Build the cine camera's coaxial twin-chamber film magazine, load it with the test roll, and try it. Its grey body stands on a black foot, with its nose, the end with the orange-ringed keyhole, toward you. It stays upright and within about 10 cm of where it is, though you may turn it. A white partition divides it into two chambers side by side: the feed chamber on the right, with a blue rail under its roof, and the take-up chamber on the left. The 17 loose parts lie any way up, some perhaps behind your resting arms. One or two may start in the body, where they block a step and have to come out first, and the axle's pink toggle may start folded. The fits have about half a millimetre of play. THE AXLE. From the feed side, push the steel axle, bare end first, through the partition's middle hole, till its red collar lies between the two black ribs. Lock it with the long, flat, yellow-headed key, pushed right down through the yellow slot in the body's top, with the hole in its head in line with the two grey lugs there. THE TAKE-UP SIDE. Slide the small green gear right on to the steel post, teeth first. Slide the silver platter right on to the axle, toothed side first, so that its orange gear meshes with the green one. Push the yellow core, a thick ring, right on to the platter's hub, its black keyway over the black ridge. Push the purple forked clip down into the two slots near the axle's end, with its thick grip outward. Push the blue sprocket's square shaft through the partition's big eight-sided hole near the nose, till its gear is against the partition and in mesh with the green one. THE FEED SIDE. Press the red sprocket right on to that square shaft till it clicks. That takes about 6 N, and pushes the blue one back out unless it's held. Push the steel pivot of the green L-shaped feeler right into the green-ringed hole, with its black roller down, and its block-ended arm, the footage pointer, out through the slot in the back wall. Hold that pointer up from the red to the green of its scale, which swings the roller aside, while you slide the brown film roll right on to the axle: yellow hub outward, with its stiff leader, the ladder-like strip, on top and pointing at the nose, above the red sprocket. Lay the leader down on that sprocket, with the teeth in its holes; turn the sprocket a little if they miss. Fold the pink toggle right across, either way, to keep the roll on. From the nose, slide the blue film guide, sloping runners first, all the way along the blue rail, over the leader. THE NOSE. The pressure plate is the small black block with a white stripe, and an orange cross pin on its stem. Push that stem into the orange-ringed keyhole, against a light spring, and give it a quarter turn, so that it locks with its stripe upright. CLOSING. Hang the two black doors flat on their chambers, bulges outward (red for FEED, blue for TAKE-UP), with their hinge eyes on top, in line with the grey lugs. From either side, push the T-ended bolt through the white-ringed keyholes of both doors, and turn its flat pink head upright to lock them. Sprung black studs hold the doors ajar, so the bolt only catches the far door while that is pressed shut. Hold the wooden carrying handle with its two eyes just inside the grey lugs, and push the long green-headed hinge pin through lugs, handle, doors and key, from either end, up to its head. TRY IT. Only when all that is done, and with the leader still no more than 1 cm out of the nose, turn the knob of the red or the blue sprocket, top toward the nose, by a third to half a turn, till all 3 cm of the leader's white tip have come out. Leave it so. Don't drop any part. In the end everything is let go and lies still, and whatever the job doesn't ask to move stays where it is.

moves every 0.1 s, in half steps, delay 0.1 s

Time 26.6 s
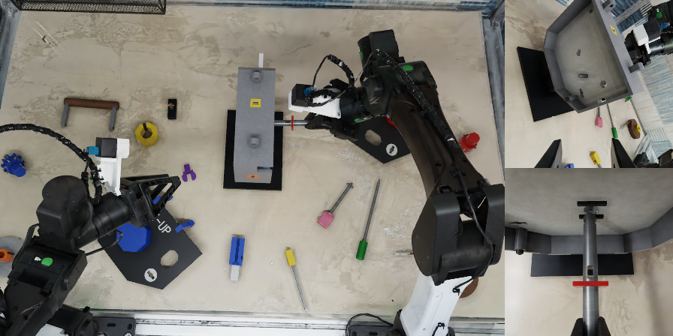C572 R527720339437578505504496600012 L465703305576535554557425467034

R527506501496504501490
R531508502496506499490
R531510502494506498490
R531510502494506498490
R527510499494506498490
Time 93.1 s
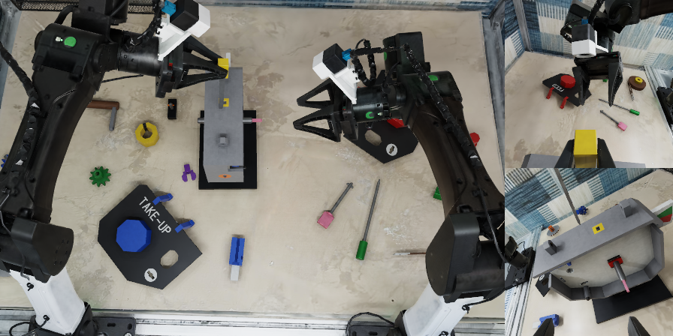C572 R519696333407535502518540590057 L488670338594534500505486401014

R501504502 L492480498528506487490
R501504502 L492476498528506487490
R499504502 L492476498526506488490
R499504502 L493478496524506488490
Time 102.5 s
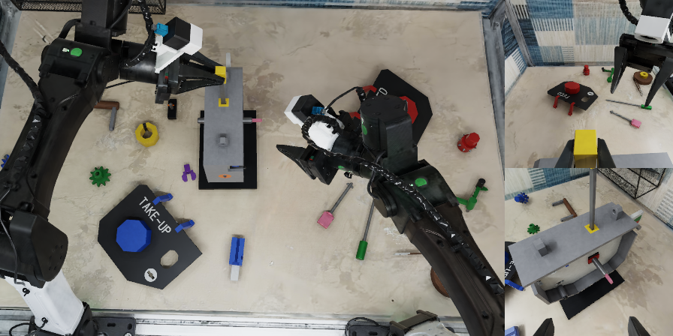C572 R515691322428551547553497585057 L487675339596527498497501400014

L504510499
L504508499
L504508499
L504508499
L504508501
L504508501
L501508502
L501508502
L501506502
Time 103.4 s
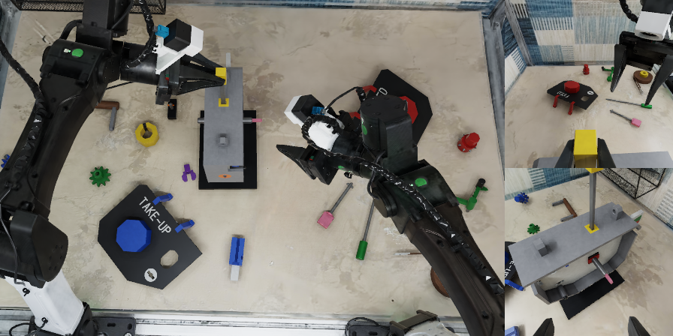C572 R515691322428551547553497585057 L487676339596528498497501400014

L501506502
L501506502
L499504502
L499504502
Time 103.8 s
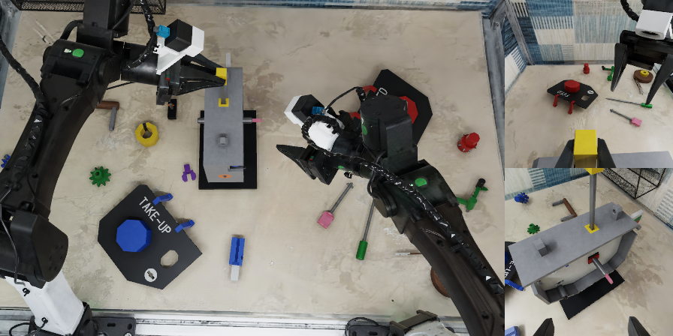C572 R515691322428551547553497585057 L487676339596528498497501400014

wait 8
L500512500498500499509
L500522500
L500532500
L502528501
L501522498
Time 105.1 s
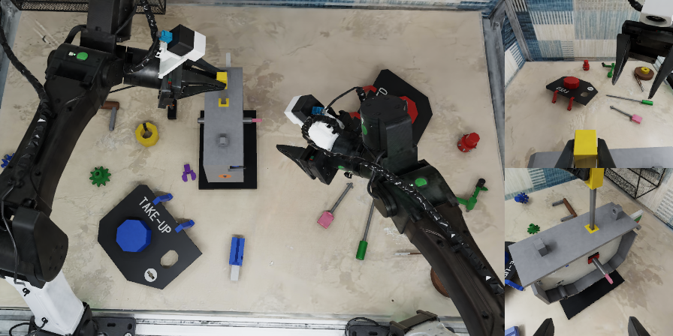C572 R515691322428551547553497585057 L487681339596529498498500400014

L501514498
L501514498
L501508498
L501510498
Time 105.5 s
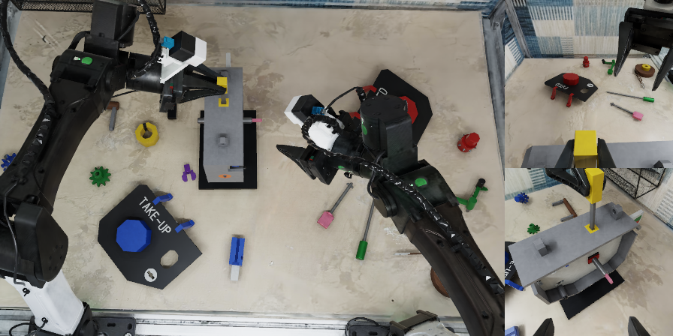C572 R515691322428551547553497585057 L487685339596529498498499400014

L501508498
L503504497
L501496496
L501490496
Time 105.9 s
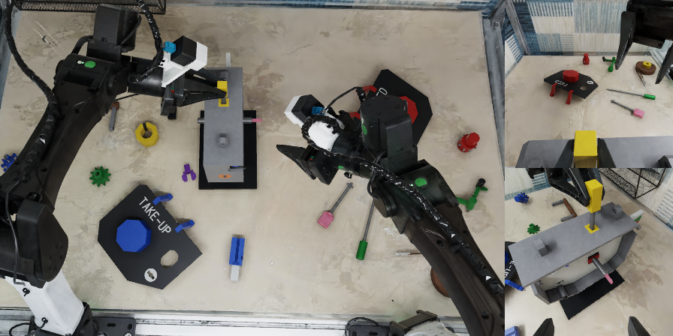C572 R515691322428551547553497585057 L487688339596530498498499400014

L501488498
L501486496
L501486498
L501486496
L501486496
L501486496
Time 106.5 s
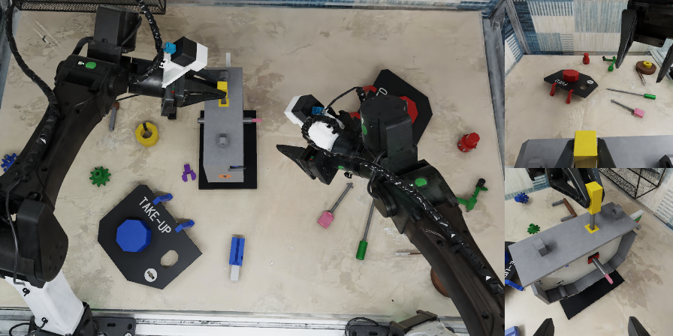C572 R515691322428551547553497585057 L487688339596529498498499400014

L501486498
L501486498
L501488496
L501488496
L501488496
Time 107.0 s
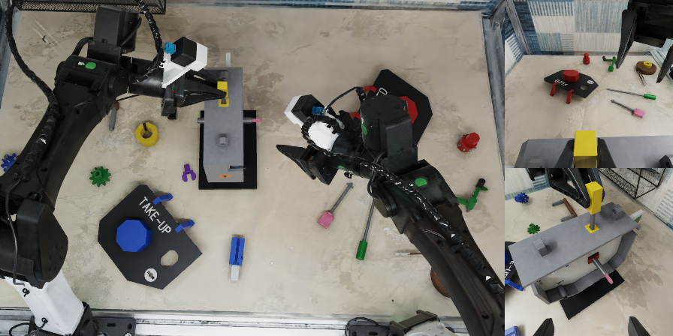C572 R515691322428551547553497585057 L487688339596529498498499400014

L501496498
L501506498
L501516498
L502526499
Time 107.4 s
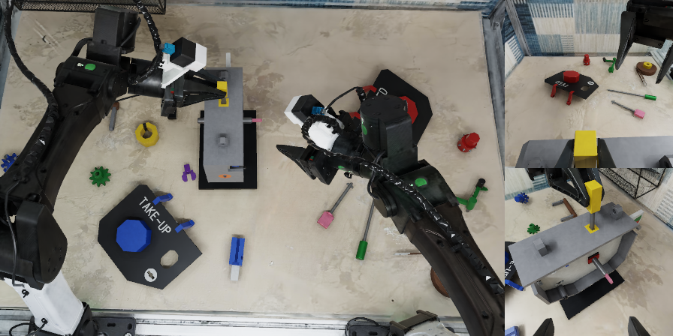C572 R515691322428551547553497585057 L487688339596528498498500400014

L502534501
L502542501
L502548501
L502554501497500505500
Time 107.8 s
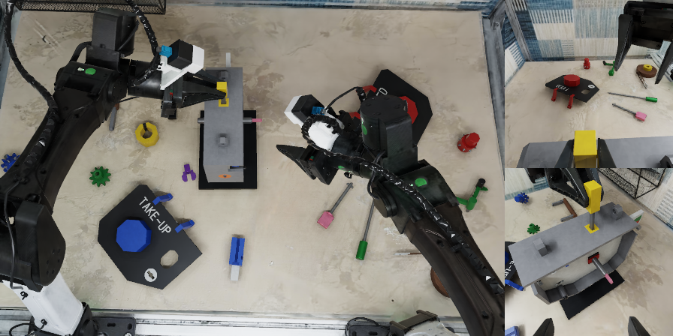C572 R515691322428551547553497585057 L487688339597525498497502400014

L502558501496498507500
L502564501494498509500
L502570501493498511500
L502574501491498512500
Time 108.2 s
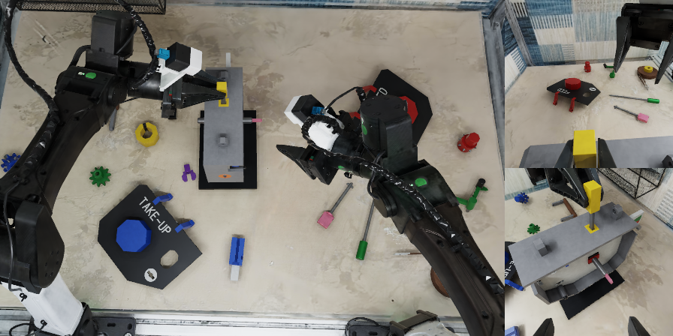C572 R515691322428551547553497585057 L487688339597522498497505400015

L502574501490496514500
L502574501488496513500
L502574501488496515500
L502574501488496515500
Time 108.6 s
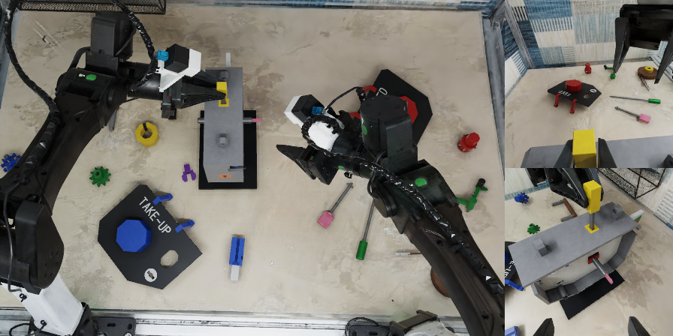C572 R515691322428551547553497585057 L487688339598521498497506400015

L502574501486496515500
L502574501486496515500
L502572501486496515500
L502572501485496517500
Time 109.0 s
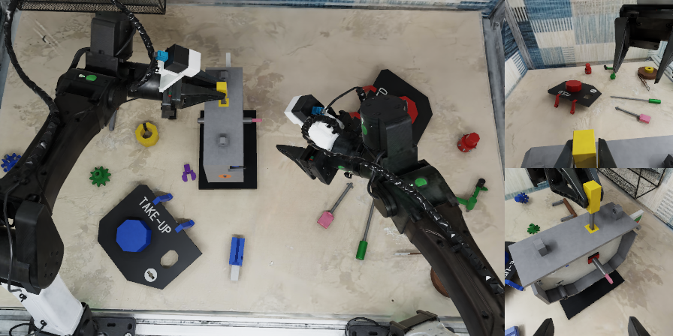C572 R515691322428551547553497585057 L487688339598521498497507400015

L502574501485496517500
L502572501485496517500
L502572501488496515509
L502572501488496515500
L502572501486496515500
L502572501483496516500
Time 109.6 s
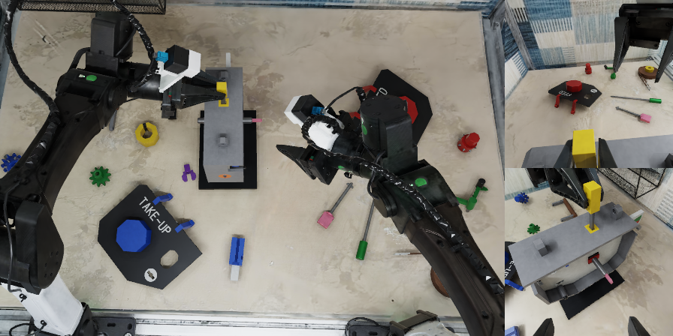C572 R515691322428551547553497585057 L487688339598521498496508400015

L502572501483496516500
L502572501483496516500
L502570501483496516500
L502570501483496516500
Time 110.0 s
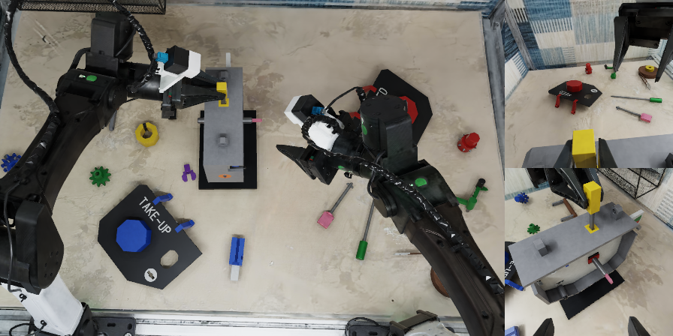C572 R515691322428551547553497585057 L487688339598521498496509400015

L501570502483496516500
L502570501483496516500
L502570501483494516500
L502570501483494516500
L502570501483494516500
L500500500500500500500
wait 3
L500498500489498510500
L498494499481494518500
L498494499481496516500
L500496500487498511500
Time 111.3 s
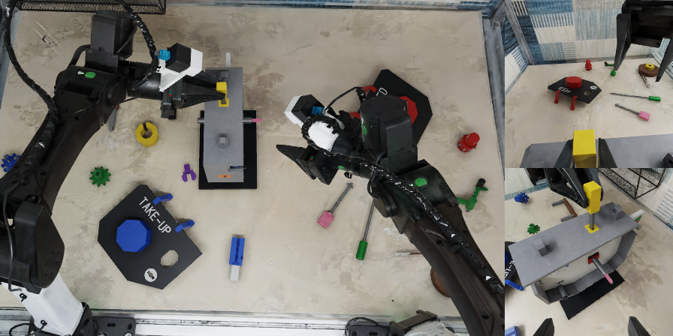C572 R515691322428551547553497585057 L486687339597526499498504400015

L502506501492500506500
L502506501493500504500
L502506501493500502500
L502506501493500502500
